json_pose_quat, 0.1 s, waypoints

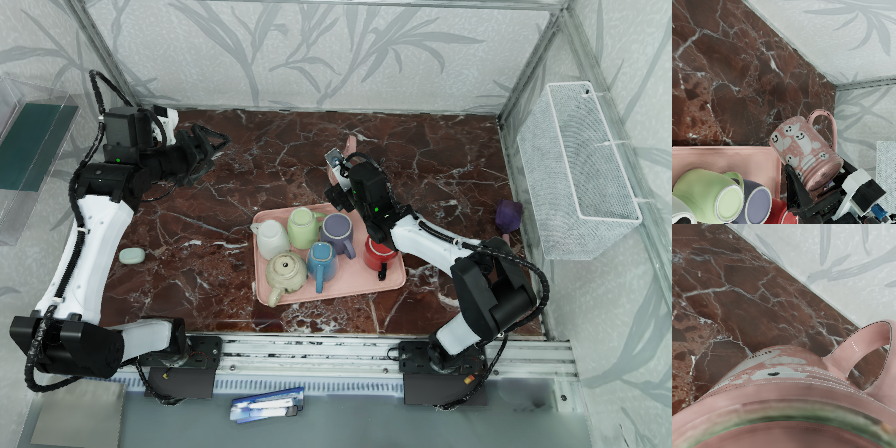R 395 -76 178, 83 29 -47, 49 -79 38, 86. L 340 195 323, 64 -56 -53, 15 -59 79, 77. Camera -163 -46 989, 46 -1 -89, 2 -100 2
{"right": {"position": [0.395, -0.076, 0.178], "rotation": [0.027, 0.791, 0.327, 0.516], "gripper": 0.086}, "left": {"position": [0.340, 0.195, 0.323], "rotation": [0.398, 0.848, 0.215, 0.275], "gripper": 0.077}}

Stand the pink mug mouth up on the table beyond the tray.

{"right": {"position": [0.398, -0.070, 0.214], "rotation": [0.019, 0.760, 0.327, 0.562], "gripper": 0.045}, "left": {"position": [0.338, 0.188, 0.319], "rotation": [0.407, 0.853, 0.213, 0.248], "gripper": 0.076}}
